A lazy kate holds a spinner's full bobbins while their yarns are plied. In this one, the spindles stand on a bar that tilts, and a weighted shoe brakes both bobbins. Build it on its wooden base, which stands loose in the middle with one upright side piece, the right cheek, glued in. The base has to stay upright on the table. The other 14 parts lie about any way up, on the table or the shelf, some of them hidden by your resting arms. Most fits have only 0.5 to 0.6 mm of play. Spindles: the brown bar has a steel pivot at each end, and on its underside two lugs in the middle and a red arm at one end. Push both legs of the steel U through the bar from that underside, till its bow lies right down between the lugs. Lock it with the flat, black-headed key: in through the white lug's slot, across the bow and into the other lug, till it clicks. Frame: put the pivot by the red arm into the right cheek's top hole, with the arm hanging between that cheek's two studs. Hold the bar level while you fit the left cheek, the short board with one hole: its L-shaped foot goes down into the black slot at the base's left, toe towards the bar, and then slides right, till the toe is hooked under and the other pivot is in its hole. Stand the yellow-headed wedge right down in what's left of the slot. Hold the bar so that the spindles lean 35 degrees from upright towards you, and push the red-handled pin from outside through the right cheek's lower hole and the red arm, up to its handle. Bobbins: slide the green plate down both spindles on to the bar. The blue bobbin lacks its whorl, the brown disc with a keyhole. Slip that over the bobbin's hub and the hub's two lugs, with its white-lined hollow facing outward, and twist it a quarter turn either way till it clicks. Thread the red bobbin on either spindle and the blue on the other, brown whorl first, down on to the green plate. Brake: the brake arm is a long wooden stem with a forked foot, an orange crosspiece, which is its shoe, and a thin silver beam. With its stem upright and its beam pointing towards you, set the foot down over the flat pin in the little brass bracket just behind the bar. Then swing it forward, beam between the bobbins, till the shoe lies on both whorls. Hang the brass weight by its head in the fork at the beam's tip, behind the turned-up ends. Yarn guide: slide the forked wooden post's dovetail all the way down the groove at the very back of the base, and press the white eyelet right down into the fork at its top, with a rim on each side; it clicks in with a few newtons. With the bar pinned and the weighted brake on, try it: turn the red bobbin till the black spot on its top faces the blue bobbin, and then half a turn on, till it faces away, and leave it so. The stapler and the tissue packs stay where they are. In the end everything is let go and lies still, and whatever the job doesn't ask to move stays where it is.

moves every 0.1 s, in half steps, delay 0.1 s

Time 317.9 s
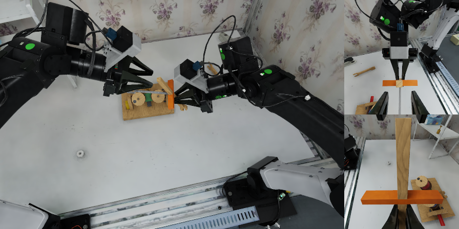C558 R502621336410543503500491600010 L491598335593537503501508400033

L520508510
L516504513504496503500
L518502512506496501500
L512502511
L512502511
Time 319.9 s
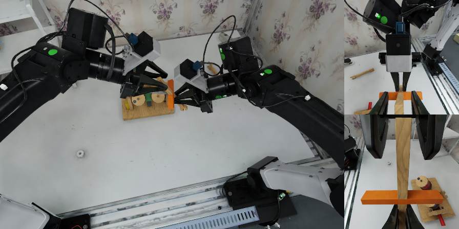C558 R502621336410543503500492600010 L498601336592538505502509400033

L500500500500500500468
L500500500498500500468
L500500500500500500488
L500498500500500500491
L500500500500500500491
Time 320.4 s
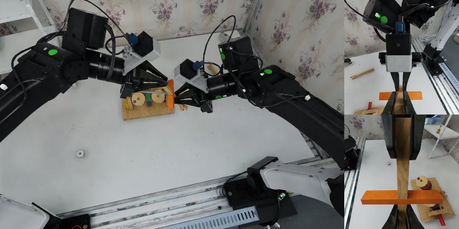C558 R502621336410543503500492600010 L498601336592538505502509400010

L500498500500500500491
hold
hold
hold
hold
R502500500500500500514
R502500500500500500510
R500500500500500500508
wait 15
R508498502 L500500500
R516494503 L500502500
R522490500
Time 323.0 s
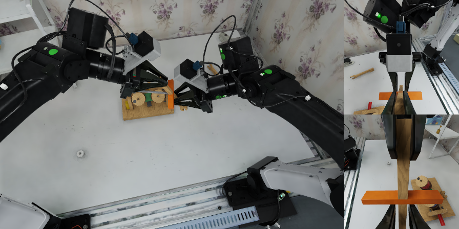C558 R502621337410543504500492600020 L498601336592539505502508400010

R525486499
R524480494500498502500 L496496511498492502491
R524476492 L492490521495482503491
R531480496500502502500 L486482540491466504491
R538486501498506502500 L483476556489452506491
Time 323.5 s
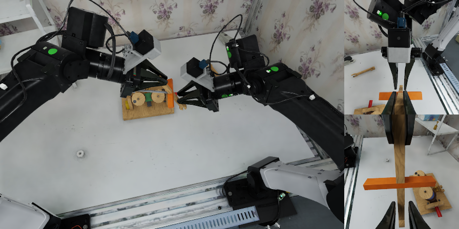C558 R507621338411545506504493600020 L497601338591540509508506400010

R559496511496518499500 L475474577484434507491
R578504519492528498500 L468470590484420509491
R600520530489544496500 L462480601482412509491
R614536534485552495500 L459494604480408510491
R610546532481552494500 L457524608473404511491
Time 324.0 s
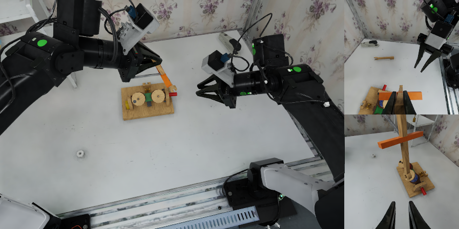C558 R524622346416547529530494595020 L493595352577547543549500413010

R602546530481548494500 L454546611471402513491
R579540523485538495500 L451564607469400512491
R564534516487530493500 L445568603471400513491
R536524505491516496500 L442574599475400513491
R518516499494508497500 L441580596477400514491
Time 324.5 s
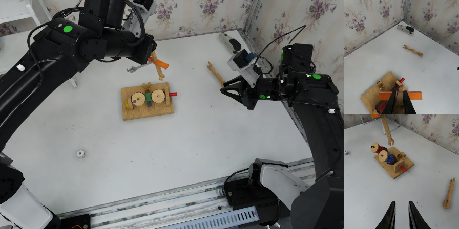C558 R539627352428551546553499585020 L488603370545560566585493448010

R505512495494502499500 L440592588477402514491
R503510494 L439600582479406514491
R503508494 L441604564481418515491
R503508494 L442602546483428513491
R503508494 L453584521488450512491
